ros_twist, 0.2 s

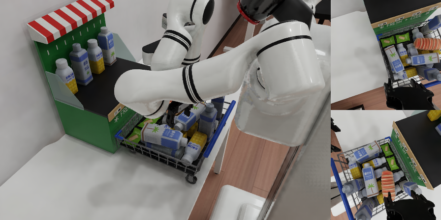R 324 -126 253, 13 10 -99, 92 -39 8, 62. L 220 113 260, 8 -3 -100, -32 -95 0, 62. Camera 6 646 783, 33 -68 -65, -90 -44 0

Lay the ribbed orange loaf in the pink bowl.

right_twist: {linear: {x: -0.037, y: 0.030, z: -0.019}, angular: {x: -0.17, y: 0.22, z: 0.13}}
right_gripper: {position: 0.062}
left_twist: {linear: {x: -0.074, y: -0.017, z: 0.002}, angular: {x: 0.05, y: 0.21, z: -0.04}}
left_gripper: {position: 0.062}
